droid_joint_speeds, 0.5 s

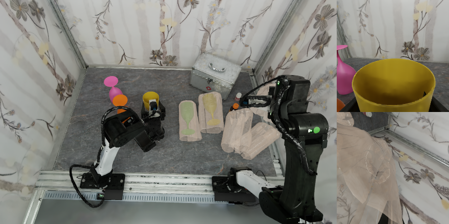R joints 7 59 104 -80 31 -95, 206 -363 441, 75 -42 -51, 61 16 77, 3. L joints -51 120 38 89 -64 8, 364 97 136, 98 21 2, 22 -98 -3, 79. Camera -190 9 951, 53 0 -85, 2 -100 1

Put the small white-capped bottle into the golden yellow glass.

[-0.17, -0.11, -0.33, 0.18, -0.16, -0.06, 0.05, 0.02, -0.01, 0.03, -0.13, 0.01, -0.09, 0.00]
